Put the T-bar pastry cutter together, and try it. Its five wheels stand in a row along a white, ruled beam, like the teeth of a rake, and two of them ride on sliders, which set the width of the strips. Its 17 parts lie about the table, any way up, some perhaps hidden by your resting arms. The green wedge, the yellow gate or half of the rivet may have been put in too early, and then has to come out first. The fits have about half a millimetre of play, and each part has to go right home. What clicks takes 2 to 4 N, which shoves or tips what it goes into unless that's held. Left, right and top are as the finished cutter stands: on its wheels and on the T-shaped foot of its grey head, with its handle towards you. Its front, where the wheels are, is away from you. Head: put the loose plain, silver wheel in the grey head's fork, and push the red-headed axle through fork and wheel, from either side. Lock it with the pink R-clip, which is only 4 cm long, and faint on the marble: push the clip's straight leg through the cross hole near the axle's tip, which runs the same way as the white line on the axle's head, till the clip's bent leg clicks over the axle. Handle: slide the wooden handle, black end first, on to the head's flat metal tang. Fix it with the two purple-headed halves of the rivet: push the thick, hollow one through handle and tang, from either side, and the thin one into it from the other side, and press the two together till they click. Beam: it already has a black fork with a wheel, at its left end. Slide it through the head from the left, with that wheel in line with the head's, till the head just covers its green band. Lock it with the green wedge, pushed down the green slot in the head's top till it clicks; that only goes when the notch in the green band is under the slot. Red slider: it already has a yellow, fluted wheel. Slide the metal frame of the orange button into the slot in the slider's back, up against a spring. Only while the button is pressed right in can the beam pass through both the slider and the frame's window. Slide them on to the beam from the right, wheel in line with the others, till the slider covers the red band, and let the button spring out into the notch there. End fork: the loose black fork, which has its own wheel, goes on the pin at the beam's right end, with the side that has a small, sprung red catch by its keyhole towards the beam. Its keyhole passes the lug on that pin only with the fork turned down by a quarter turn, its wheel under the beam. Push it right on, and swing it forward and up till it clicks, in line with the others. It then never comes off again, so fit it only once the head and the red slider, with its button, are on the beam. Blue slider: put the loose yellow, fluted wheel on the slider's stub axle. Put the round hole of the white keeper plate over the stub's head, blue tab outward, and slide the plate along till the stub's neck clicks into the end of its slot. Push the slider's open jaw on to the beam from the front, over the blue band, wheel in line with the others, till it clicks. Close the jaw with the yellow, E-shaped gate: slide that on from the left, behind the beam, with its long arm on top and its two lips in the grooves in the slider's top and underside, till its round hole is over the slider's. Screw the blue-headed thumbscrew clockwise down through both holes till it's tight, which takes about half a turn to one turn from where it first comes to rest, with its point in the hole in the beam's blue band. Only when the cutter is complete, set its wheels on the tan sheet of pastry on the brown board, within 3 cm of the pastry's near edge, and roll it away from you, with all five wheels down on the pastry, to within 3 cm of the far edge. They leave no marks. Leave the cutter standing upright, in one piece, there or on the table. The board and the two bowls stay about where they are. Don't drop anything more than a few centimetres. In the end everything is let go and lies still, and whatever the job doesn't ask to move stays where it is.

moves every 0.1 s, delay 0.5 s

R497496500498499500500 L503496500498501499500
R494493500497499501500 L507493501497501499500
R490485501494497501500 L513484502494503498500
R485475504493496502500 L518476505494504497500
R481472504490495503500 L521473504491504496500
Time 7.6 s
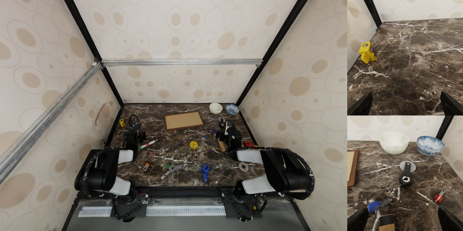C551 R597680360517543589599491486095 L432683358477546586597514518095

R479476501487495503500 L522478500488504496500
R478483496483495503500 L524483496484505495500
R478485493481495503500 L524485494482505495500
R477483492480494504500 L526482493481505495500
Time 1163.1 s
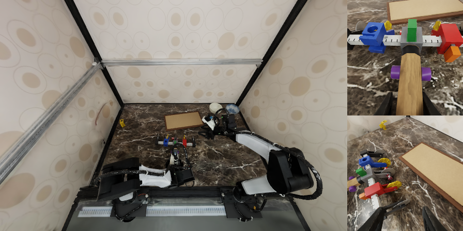C551 R546665350422552535548515586052 L502688313497556583600504501039

L507495501500500497500
L506495501500500497500
L506495501
L505496501
L505496501
L505496501
L505496500
L506496500
L505496500
L505497500
L504497500
L504497500
L504497500
L504497500
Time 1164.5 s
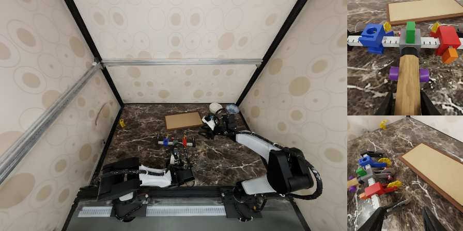C551 R546665350422552535548515586052 L503688314498555583600503501039

L504497500
L504498500
L503498500
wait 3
R496495495498502501500 L501496495
R492489490496505502500 L501492491
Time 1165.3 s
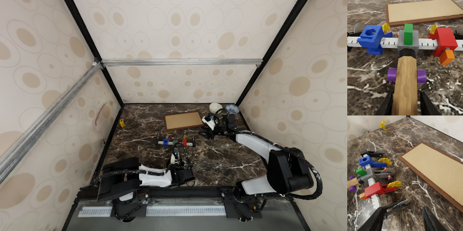C551 R546665350422552535548515586052 L504687314498555583600502501039

R485486481493510504500 L502484484499501498500
R479482475492514506500 L501480478498501499500
R477483474491517508500 L489474480496500499500
R479487477490520508500 L476472485494499500500
R487491489493518506500 L474481490495498502500
R490492493494517506500 L469491498493499503492
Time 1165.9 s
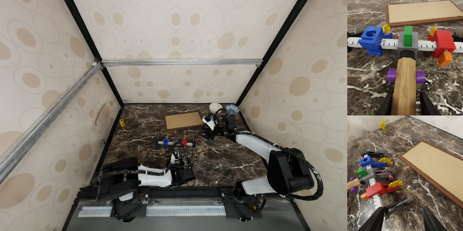C551 R544664347422552535551520584052 L504685313499556583600500502039

R491493495495517506500 L463500505490499505492
R487493489494517506500 L456500511489498504500
R490490494497513505500 L468503506490501505500
R491490495497515506500 L472507506490503505500
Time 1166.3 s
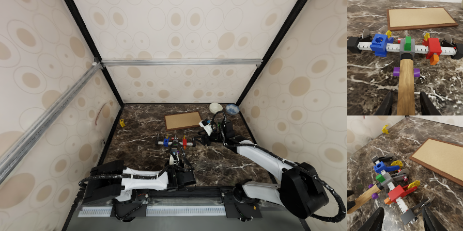C551 R536662336423552537558532575052 L502674309502556583600494502039

R490493493497516506500 L470511508489504506500
R486495486495516507500 L463508513488502504500
R485495486495518507500 L465504515489503502500
R486495488494521508500 L469505515488505502500
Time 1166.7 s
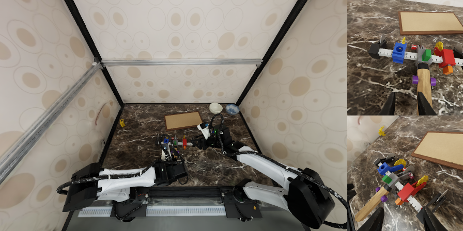C551 R532663331426553541565540565052 L490670313498561579599492509031

R488496491495520508500 L475509511489506502500
R489497491495521509500 L478510512489507501500
R488499490495523510500 L478509514489508500500
R489498491496520509500 L482508513490507499500
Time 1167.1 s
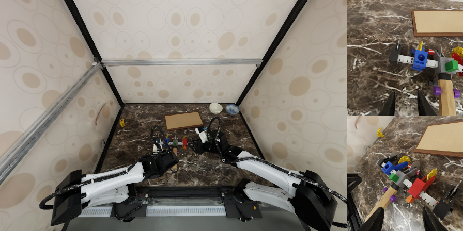C551 R527665325429554544569547555052 L478669319493566574599495514031

R489501492495521509500 L484505515491508498500
R489504493494522509500 L485502519492508496500
R488505491495520508500 L485499521494507496500
R489507491495520508500 L485498524494507496500
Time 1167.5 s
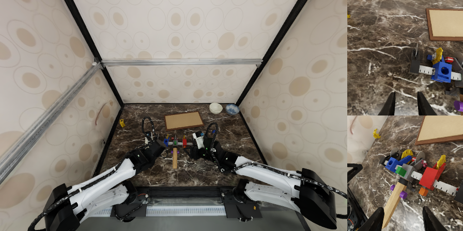C551 R521668317433555549574554540052 L465669325489573567598498518031

R489507492495521509500 L486498525494508495500
R488507492495520510500 L482497528495507495500
R490506495497518509500 L481498528495507495500
R491502499499517509500 L480499529495507495500
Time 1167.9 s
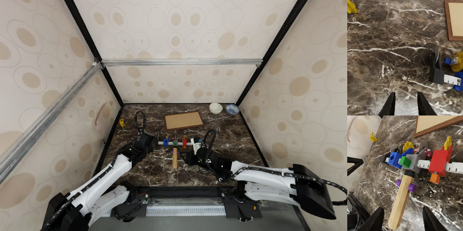C551 R516672310437557553576560526052 L454671329486580559598500522031

R491501500500515509500 L479499530495506495500
R493496502501512508500 L490500521496507496500
R495490505502509507500 L490501519496507496500
R496486507504507506500 L486503520495506496500
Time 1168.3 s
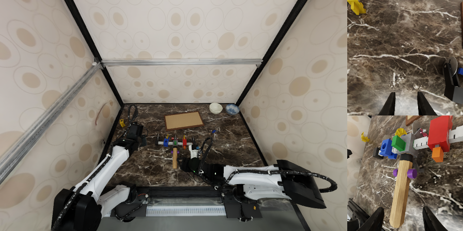C551 R513679304443560556577564510052 L443671336487584552597500524031

R496486506504505505500 L475503526494503496500
R497487506504504504500 L484503520496504496500
R497488505504503503500 L486504519496505496500
R497489505504503503500 L485505520495504496500
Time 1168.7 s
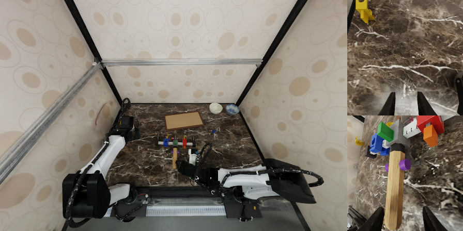C551 R511683303446560559575566501052 L435670344489587548597500524031

R497489504504503503500 L476506526494503496500
R498489504504503502500 L484506519495503496500
R498490504504503502500 L485507518495503495500
R498490504504503502500 L484508519494503495500
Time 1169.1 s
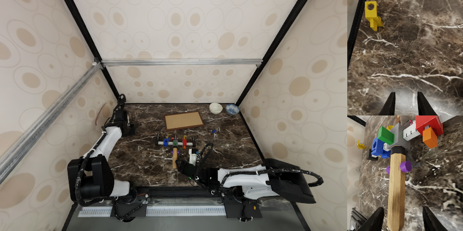C551 R511682303445559560574568500052 L426671350488590543597501526031

R498490504504503502500 L477509526494502495500
R498490504504503502500 L485510517495502495500
R498490504504503502500 L487512516494503495500
R498490504503503502500 L486513517494503495500
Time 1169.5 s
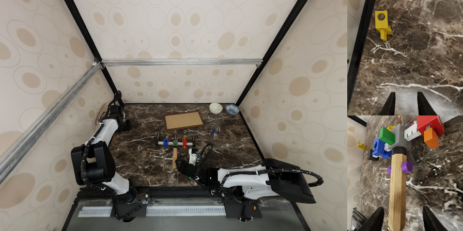C551 R511682303445559560573568500052 L417671357488592537596502528031

R498492503502502502500 L481514524494502495500
R498493502 L482520520494502495500
R498495501 L489523514494502495500
R498495501 L495522511495502495500
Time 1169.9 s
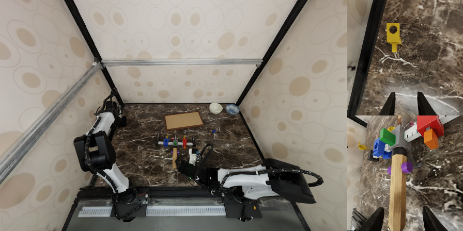C551 R511681304446558561573568500052 L408673364488594532595502530031

R498495501 L498520510497503495500
R498495501 L499516509498502495500
R498495501 L499514508498502495500
R498495500 L500513508499502495500
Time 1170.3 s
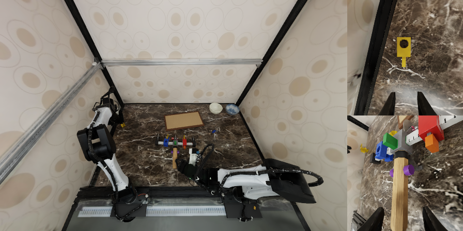C551 R511680304446557563573569500052 L399676371488595528595503531031

R498496500 L503515507499502496500
R499497500 L506517505499503496500
R499497500 L506517505499503496500
R499498500 L506517506500503496500
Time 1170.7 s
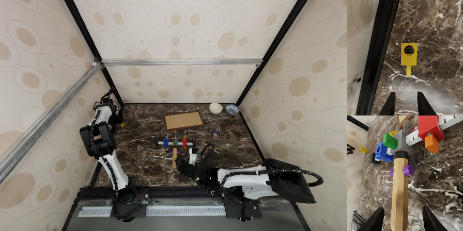C551 R511680304446557563573569500052 L396679373488596525595503531031

R499497500 L506515506501502496500
R499497500 L506512506501502496500
R499497500 L506511505501502496500
R499498500 L506511504500502496500
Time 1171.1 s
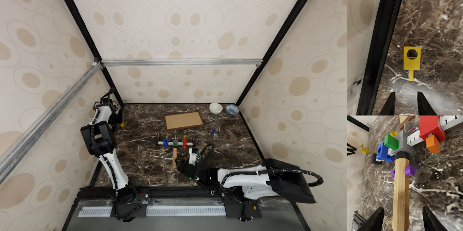C551 R511680304446556563572569500052 L395681374489597523595504531031

R499498500 L507511504501502496500
R500498500 L506511504500502496500
R500498500 L506512504500502496500
L507511504500502496500
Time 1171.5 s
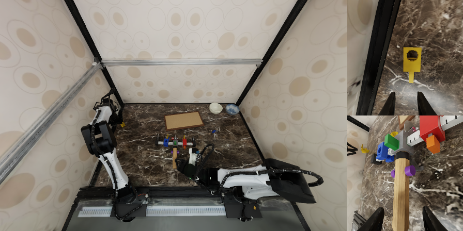C551 R511680304446556563572569500052 L395682375489597523595504531031

R500498500 L507511504500502496500
R500498500 L507511504500502496500
R500498500 L506511504500502496500
R500498500 L506511504500502496500
L506510504501502496500
L506507504501502497500
L505506504501502497500
L505506503501502497500
L505506503501502497500
L505506503501502497500
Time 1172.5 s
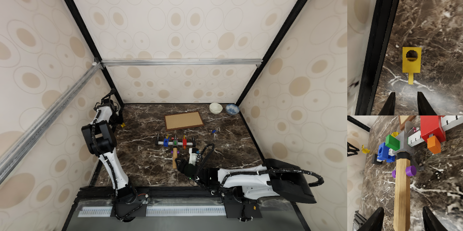C551 R511679305446556563572569500052 L396684375490597523595503531031

L505506503501502497500
L505506503501502497500
L504506502
L503506501
L502506500
L501504499
hold
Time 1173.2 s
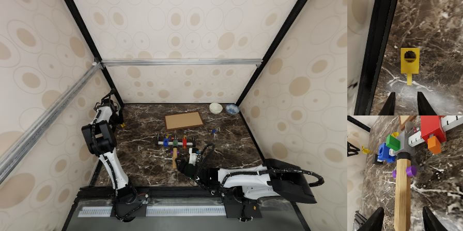C551 R511679305446556563572570500052 L396683375491597524595501530031

hold
hold
hold
L499507501
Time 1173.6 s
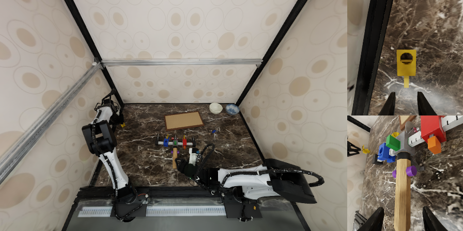C551 R511679305446556563572570500052 L397685376493597524596500529031

L499512502
L499514503
L499514503
L498511504
L498509504501500501500
L499509504
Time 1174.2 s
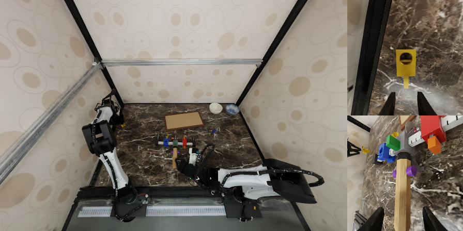C551 R511679305446556563572570500052 L397686376493597524596499529031

L499508503
L499508503
L499508503
L499506503
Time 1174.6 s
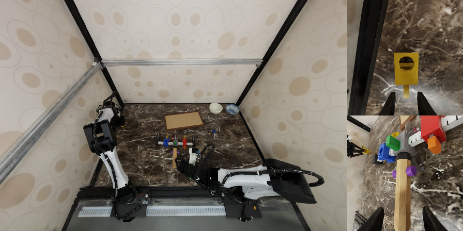C551 R511679305446556563572570500052 L397690377493597524596499529031

L499504502
hold
hold
hold
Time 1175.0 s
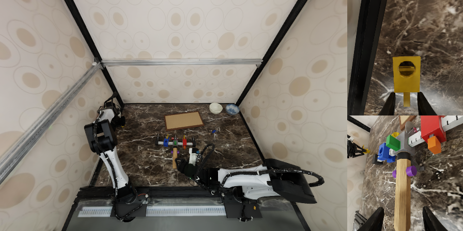C551 R511679305446556563572570500052 L396693377493597524596499529031

L500500500500500501470
L500500500500500501470
L500500500500500501489
L501500500500500500494
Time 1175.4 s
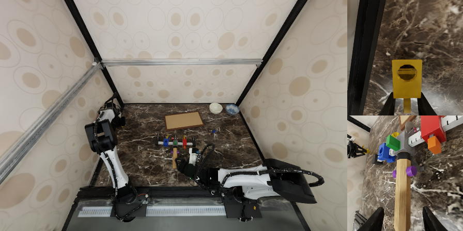C551 R511679305446556563572570500052 L396694377493597524596499529031

L501500500500500500494
L501500500500500500494
hold
hold
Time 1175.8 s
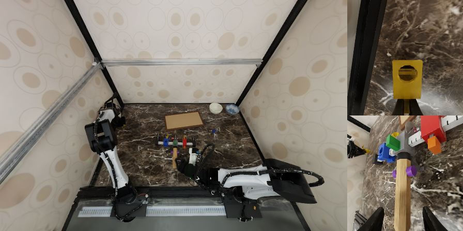C551 R511679305446556563572570500052 L396694378493597525596500529007

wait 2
L501493500
L501486500
L501480500
L500474500
L500468502
L499465502
L500471501
L501477500
L501482499
L501483500
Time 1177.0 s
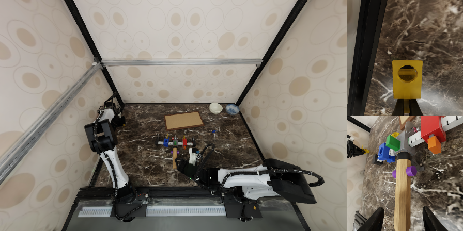C551 R511679305446556563572570500052 L396691377493597523596500529007

L500482501
L500482502503500501494
L499482502503500501494
L499482502503500501494
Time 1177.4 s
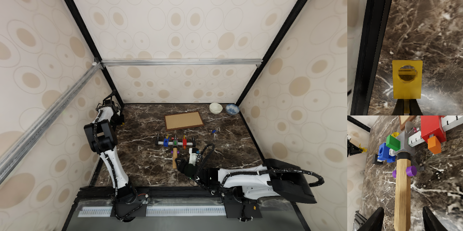C551 R511679305446556563572570500052 L396688377493597523596500529007

L500482502503500501494
L500482502503500501494
L500482502503500501494
L500482502503500501494
L500482502503500501494
R502503492 L509481495502501501494
R504506485 L517480489502502501494
R502508489 L526484479
R500508499 L534491475500503501494
R497507507 L535495477499503501494
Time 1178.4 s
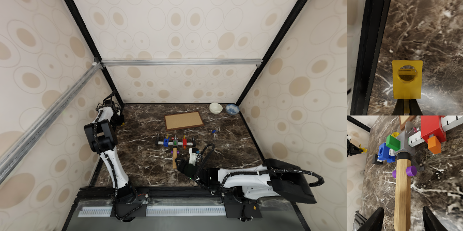C551 R511679305446556563572570500052 L396688377494597522596500529007

R498507506 L533496479500503501494
R498506505 L531495479500502501494
R499503505 L529496477500502501494
R500503505 L530495477
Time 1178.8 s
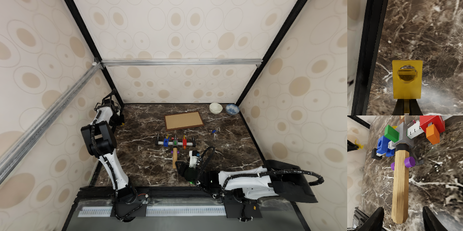C551 R511680301445556562572570501052 L403682370494597523596500527007

R500504504 L531496476500501502494
R500504504 L530497476500501502494
R500504504 L530497476499501502494
R500504504 L529497475499501502494
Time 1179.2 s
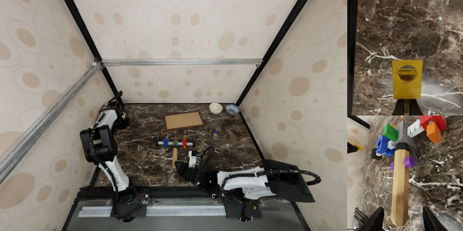C551 R510681301444555562571570501052 L414680362496598522598499521007

R500504503 L529498475499501501494
R500504503 L530499473498501501494
R500503503 L530499471497500501494
R500502503 L529500470496500502494
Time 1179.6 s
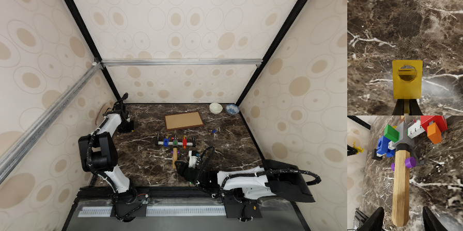C551 R510681301444555562571570501052 L426677354497598522598499517007

R500502503 L529500469496500502494
R500502503 L529501468496500502494
R500502502 L527501468495499502494
R499502502 L527501468495499502494
